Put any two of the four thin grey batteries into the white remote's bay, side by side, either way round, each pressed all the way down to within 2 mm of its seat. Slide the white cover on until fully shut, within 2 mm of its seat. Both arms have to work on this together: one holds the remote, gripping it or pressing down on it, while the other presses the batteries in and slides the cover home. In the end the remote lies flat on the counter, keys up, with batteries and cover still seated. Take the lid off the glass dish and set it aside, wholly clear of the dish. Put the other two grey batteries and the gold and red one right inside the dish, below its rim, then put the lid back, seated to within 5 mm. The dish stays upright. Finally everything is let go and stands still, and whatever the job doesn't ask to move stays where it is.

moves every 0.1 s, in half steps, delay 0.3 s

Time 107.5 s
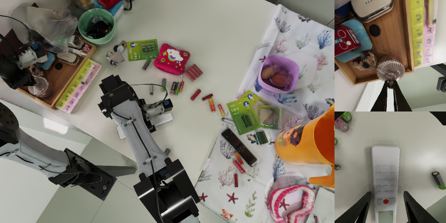C575 R482682289524597502537492407068 L385668319508600500573495431013

R610382459511476521510 L624448524513496507490
R609400453508470519509 L636462515510492506490
R601410448506466515505 L637474510507488505490
R600412449509464513500 L635480511506486503490
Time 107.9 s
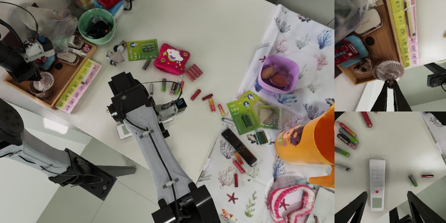C575 R493666284521598506542497409085 L396662322508600498570493429013

R600412449513464511500 L635480509506486503490
R600410449515464510500 L631484511509484504490
R599412447514462509500 L630492509509484504490
R599416444514460504500 L597524507508484502490
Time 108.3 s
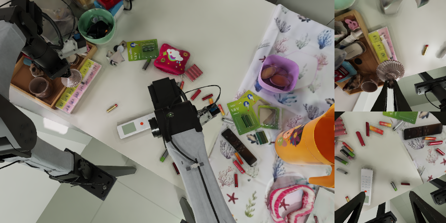C575 R515653275515598511552502415091 L424661324507600498567494426013

R597418441513458500500 L565554503505484502490
R597420439515458494500 L527582495501484502490
R596420437517458493500 L508598493499486503490
R596422437515456490500 L500574491496492505490
